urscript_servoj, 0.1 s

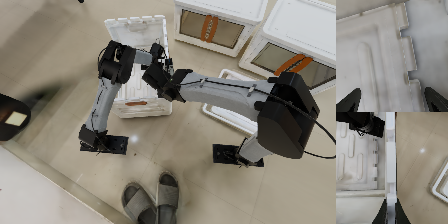R joints 60 106 73 -36 25 47, 268 17 278, 53 6 -85, 14 -99 2, 11. L joints -21 157 104 -15 -21 -13, 531 163 50, 45 21 -87, -1 -97 -23, 92. Camera -18 -13 821, 30 5 -95, 8 -100 -3
servoj([1.0398, 1.8465, 1.2683, -0.6347, 0.4340, 0.8121]) # right
rq_move(226) # right
servoj([-0.3620, 2.7369, 1.8138, -0.2680, -0.3592, -0.2269]) # left
rq_move(0) # left

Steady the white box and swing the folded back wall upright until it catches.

servoj([1.0379, 1.8368, 1.2676, -0.6327, 0.4257, 0.8030]) # right
rq_move(255) # right
servoj([-0.3582, 2.7736, 1.8312, -0.2404, -0.3580, -0.2270]) # left
